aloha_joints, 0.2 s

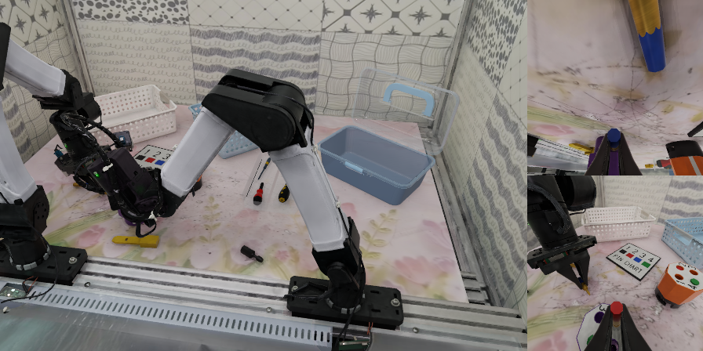R joints 86 114 59 25 52 23, 172 153 113, 82 47 -33, 50 -87 1, 10. L joints 2 90 48 -55 17 -66, 215 265 41, -12 -31 -94, 94 -34 -1, 10. Camera -486 -237 638, 80 13 -59, 16 -99 0
[0.042, 1.573, 0.844, -0.961, 0.295, -1.158, 0.11, 1.495, 1.988, 1.033, 0.445, 0.903, 0.396, 0.11]

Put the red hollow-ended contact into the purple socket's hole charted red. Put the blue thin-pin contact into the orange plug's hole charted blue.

[0.042, 1.573, 0.844, -0.961, 0.295, -1.158, 0.00, 1.494, 2.010, 1.023, 0.480, 0.900, 0.403, 0.00]
